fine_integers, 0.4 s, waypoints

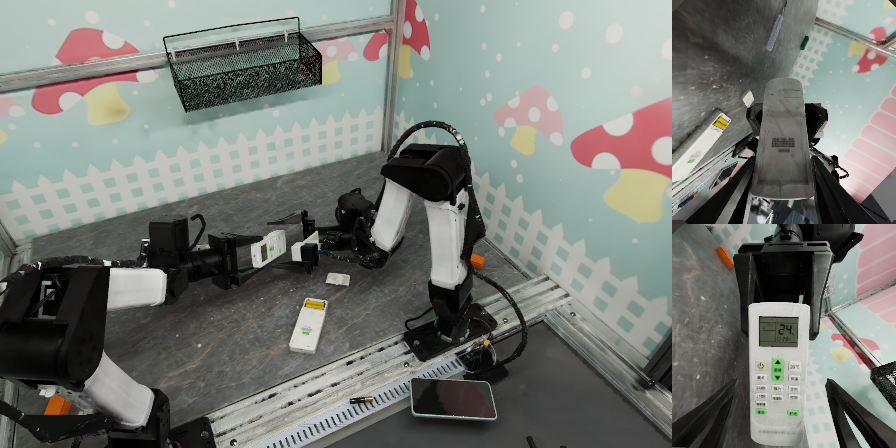R 281 -22 137, 34 94 -3, 44 -13 89, 89. L 244 30 160, 18 -94 -28, 43 -18 88, 52. Camera -416 156 759, 71 -33 -63, -43 -90 -1
28108,-2192,13745,-8759,-20105,-21190,8901,24394,2986,16006,17801,5388,-1428,5195

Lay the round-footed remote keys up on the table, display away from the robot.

28235,-2074,13512,-9015,-20102,-21113,6969,24385,2983,16009,17819,5397,-1435,1196
